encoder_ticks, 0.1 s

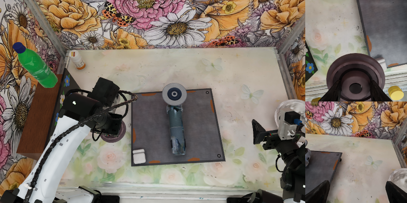R joints -20 33 31 -20 -28 -10, 265 -319 224, 93 15 -34, 16 -99 -1, 93. L joints -22 81 87 -87 -2 -12, 240 213 221, 15 -3 -99, -18 -98 1, 45. Camera -2 34 910, 44 5 -89, 2 -100 -5
1818,2428,2397,1824,1727,1933,93,1798,2971,3041,1060,2030,1917,45

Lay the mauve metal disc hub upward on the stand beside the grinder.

1818,2428,2397,1824,1727,1933,93,1704,3020,3103,1070,1997,1817,0
